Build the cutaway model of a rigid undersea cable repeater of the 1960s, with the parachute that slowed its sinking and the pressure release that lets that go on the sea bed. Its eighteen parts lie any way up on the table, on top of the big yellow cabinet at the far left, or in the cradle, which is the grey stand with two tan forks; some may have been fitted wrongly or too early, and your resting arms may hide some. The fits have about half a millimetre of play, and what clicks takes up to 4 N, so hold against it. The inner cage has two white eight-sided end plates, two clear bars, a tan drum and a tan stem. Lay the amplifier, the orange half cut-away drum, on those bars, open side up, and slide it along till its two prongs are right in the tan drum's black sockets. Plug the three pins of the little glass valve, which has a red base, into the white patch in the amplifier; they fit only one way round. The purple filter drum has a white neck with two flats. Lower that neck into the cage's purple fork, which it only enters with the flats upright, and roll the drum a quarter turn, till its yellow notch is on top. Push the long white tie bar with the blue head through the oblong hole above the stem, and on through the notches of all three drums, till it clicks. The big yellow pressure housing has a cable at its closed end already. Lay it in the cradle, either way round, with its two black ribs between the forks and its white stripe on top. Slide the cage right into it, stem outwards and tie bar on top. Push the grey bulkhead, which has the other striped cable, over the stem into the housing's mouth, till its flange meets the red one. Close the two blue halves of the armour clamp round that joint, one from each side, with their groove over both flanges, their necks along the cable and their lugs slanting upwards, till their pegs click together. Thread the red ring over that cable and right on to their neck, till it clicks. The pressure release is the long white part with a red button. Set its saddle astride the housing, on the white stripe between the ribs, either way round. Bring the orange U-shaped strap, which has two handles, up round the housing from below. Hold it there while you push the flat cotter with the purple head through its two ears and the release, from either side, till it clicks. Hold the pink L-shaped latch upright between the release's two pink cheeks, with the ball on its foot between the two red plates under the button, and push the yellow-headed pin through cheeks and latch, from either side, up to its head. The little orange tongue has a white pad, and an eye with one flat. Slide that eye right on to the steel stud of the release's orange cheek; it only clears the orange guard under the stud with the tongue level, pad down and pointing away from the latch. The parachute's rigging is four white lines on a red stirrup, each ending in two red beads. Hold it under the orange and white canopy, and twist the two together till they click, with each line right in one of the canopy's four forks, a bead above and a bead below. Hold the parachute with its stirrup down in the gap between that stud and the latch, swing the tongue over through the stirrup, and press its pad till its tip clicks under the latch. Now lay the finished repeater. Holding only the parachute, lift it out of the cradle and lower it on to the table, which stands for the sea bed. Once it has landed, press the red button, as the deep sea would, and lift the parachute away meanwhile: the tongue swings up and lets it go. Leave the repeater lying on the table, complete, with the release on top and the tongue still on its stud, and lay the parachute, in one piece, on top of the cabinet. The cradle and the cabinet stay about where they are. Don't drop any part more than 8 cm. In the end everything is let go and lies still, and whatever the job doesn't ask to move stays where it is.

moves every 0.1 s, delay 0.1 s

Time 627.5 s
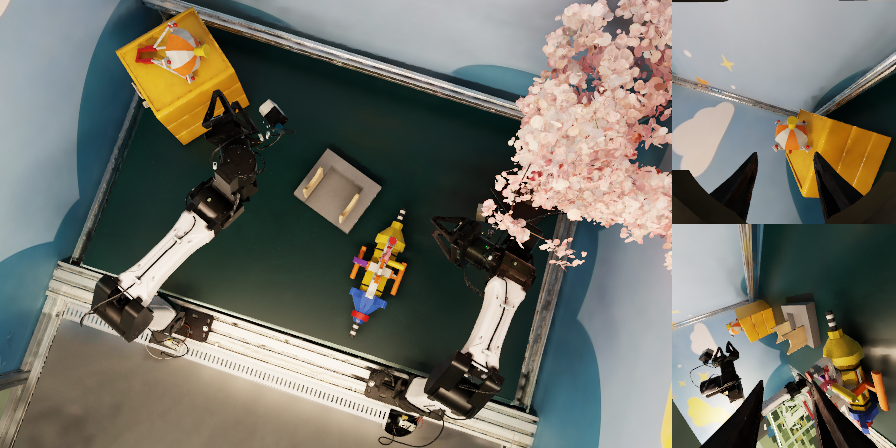C583 R554805293427544553516585450047 L445763352478512597536593497061

hold
hold
hold
hold
hold
